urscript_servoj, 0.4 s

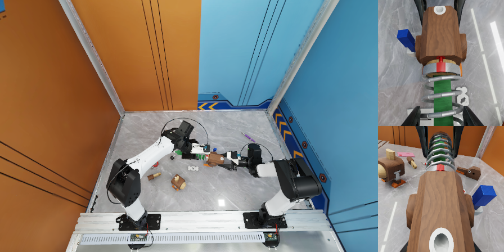R joints 6 95 26 37 -69 -42, 281 -116 91, 20 96 -20, 97 -16 18, 52. L joints -36 98 81 -48 24 63, 290 14 149, 8 -55 -83, -96 18 -21, 47. Camera -113 53 892, 63 0 -78, -1 -100 -2
servoj([0.1080, 1.6568, 0.4554, 0.6394, -1.2014, -0.7270]) # right
rq_move(112) # right
servoj([-0.6264, 1.7101, 1.4076, -0.8323, 0.4132, 1.1006]) # left
rq_move(126) # left

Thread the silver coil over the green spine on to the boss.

servoj([0.1103, 1.6579, 0.4501, 0.6683, -1.2047, -0.7110]) # right
rq_move(223) # right
servoj([-0.6513, 1.7263, 1.4181, -0.8133, 0.4078, 1.0793]) # left
rq_move(248) # left
